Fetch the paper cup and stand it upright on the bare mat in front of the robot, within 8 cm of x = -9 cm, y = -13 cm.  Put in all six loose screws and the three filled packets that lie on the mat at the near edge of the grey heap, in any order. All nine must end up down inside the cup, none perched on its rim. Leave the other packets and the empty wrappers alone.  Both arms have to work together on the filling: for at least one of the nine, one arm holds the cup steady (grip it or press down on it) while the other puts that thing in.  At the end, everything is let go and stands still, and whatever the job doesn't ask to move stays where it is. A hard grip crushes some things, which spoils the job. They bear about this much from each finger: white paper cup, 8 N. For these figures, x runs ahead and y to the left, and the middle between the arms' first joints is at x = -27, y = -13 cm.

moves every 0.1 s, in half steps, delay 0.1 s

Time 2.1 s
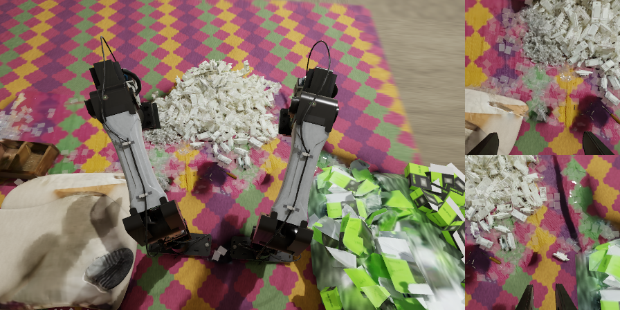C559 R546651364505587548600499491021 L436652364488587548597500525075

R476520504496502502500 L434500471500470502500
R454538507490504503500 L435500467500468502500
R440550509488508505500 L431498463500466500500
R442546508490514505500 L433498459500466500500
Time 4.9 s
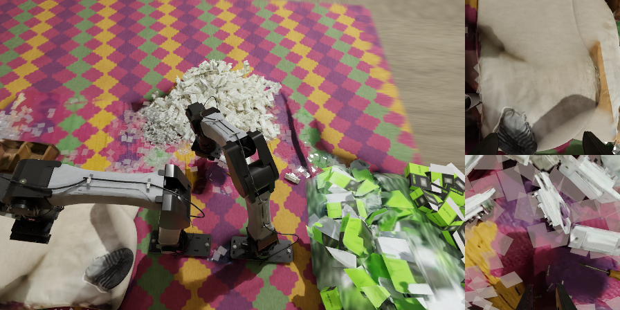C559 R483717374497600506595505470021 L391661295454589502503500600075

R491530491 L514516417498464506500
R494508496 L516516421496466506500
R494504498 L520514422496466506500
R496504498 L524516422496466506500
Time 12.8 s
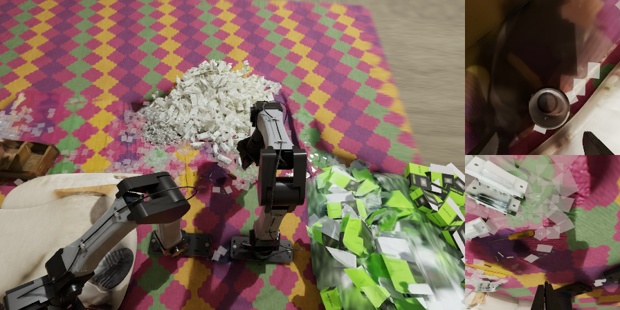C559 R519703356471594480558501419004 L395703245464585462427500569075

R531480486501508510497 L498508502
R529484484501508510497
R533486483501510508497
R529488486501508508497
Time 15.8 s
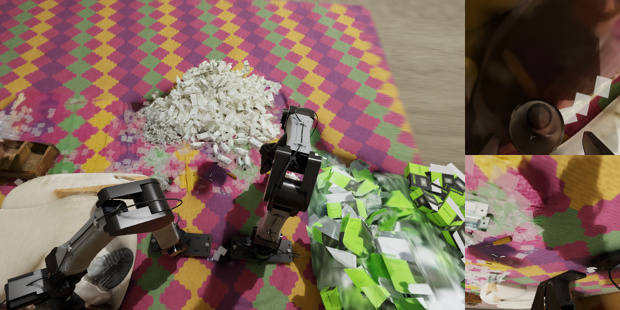C559 R530701352460589480547502412004 L390712245471583452416502554075

L505512488494478502500
L503516488496478500500
L503516488496480500500
L501514488496480502500
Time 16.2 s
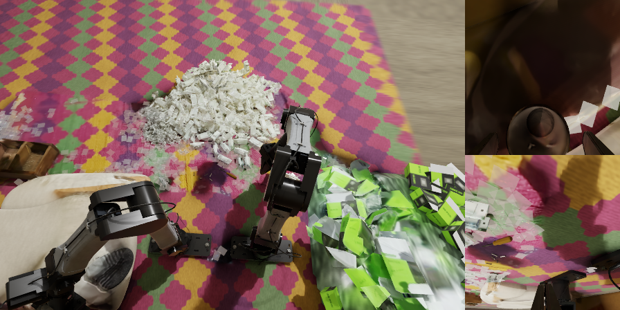C559 R530701352460589480547502412004 L390715244476582448411502545075

L499510486494480504500
L501506490494484502500
L503502492496490500500
L504498494498494500500
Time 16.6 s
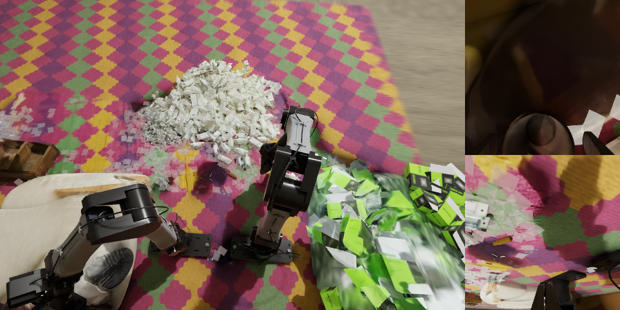C559 R530701352460589480547502412004 L390717243479580444407502538075

L502496494
L502496494
L502496494
L502496496
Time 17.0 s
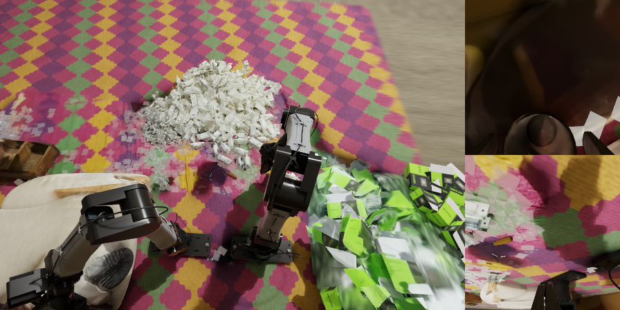C559 R530701352460589480547502412004 L390717242479580444407502537075

L500498496
L500498496
L500498496
L498496498
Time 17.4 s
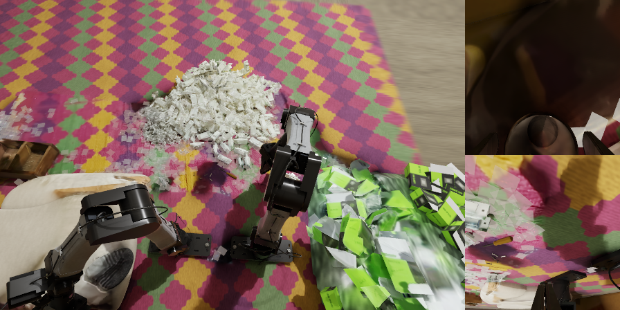C559 R530701352460589480547502412003 L390717242480580444407503537075

L498496498
L498496498
L498496498
L498496498
L498496498
L496496498
L496496498
L498496500
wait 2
L500500500500500500476
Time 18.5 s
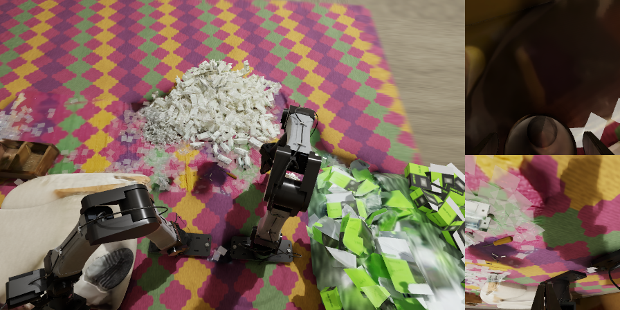C559 R530701352460589480547502412003 L390717242480580443407502536075

L500500500500500500476
L500498500500500500489
hold
hold
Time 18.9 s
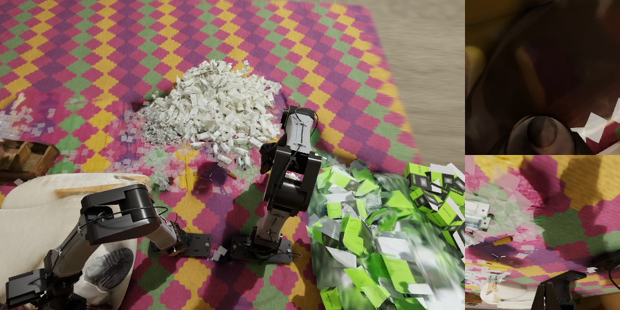C559 R530701352460589480547502412003 L390717242480580444407503536052

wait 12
L500500500498500500506
L500500500498500500506
hold
hold
hold
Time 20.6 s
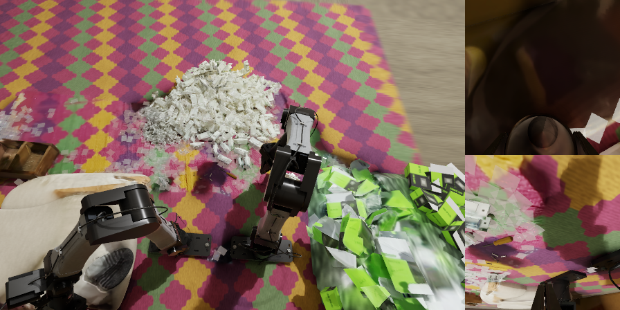C559 R530701352460589480547502412003 L390717242480580443407503536057

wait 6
L502504502
hold
L502502502
L502504502
L502504502
L502504502
L502504502
L502502502
L502502502
hold
hold
L502502502502500500493
L500502502502500500493
hold
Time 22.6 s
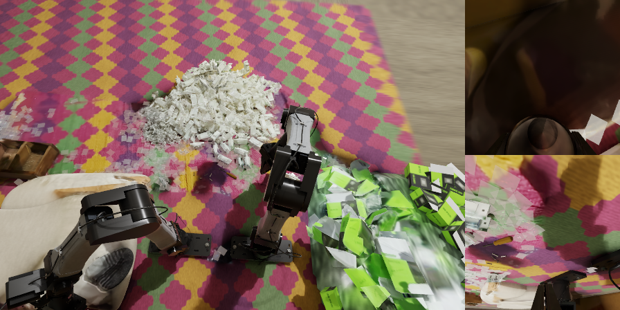C559 R530701352460589480547502412003 L390717242480579443407503536053

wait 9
L498478498496500506500
L494456496491500513500
L496410498496502506500
L498372502502502498500
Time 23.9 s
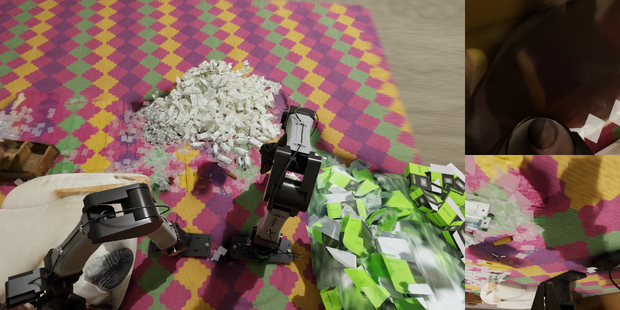C559 R530701352460589480547502412003 L392714243482581444407504536051

L462356525498512504500
L429356547491522517500
L435398573493530515500
L450430576495528512500
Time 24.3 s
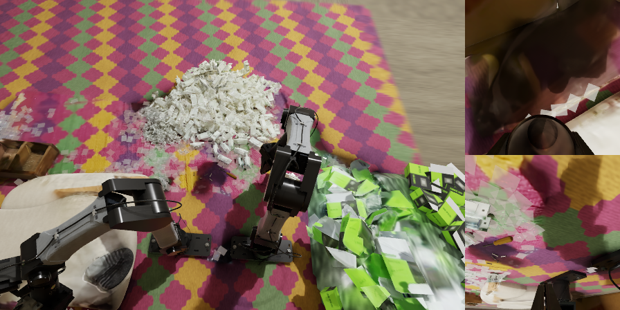C559 R530701352460589480547502412003 L388698249479582447410506544051

L459446573495526510500
L468452551495518512500
L474454554495518512500
L481454562495520512500
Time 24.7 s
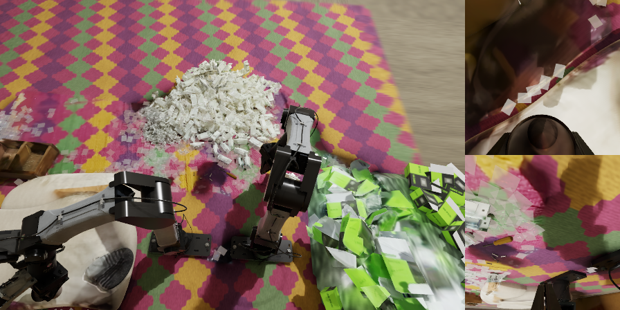C559 R530701352460589480547502412003 L384693262471582451418506557051

L482454578497524512500
L486462555497516510500
L494470557497516510500
L499474564497520508500
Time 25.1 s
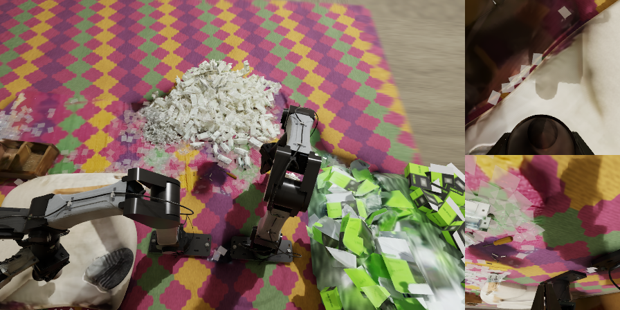C559 R530701352460589480547502412003 L382690274464582456426504567051

L506474576497524508500
L508482556496518506500
L511490543496514504500
L511492537496512502500
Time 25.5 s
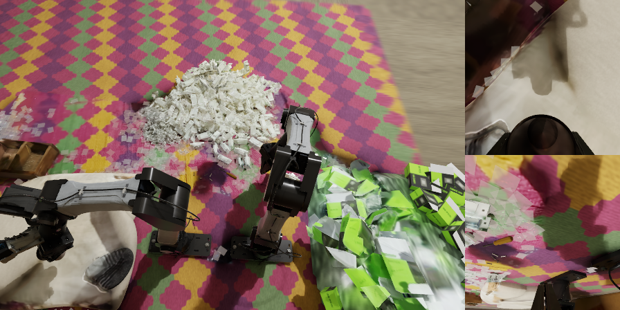C559 R530701352460589480547502412003 L382687286456581461436502577051

L513492537496512502500
L508490529496510504500
L508492521496508504500
L507494516496506504500
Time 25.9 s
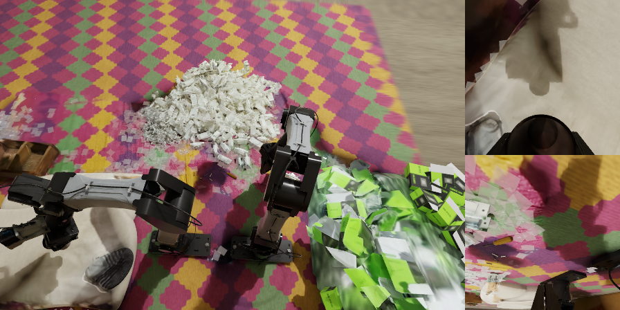C559 R530701352460589480547502412003 L384687292453581465442502581051

L507494514496504504500
L507494514496504504500
L507492514496504504500
L507492512494504504500
